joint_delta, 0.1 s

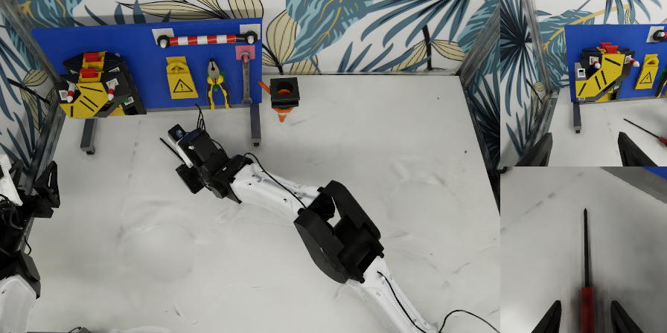R joints 47 144 113 -14 4 2, 440 164 32, 50 48 -72, 69 -72 0, 46. L joints 38 66 24 35 41 4, 333 421 227, 99 -6 -10, -6 -100 0, 62. Camera -10 -2 861, 48 2 -88, 1 -100 -2

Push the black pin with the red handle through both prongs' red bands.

R497515516489498498499 L500500500500500500499
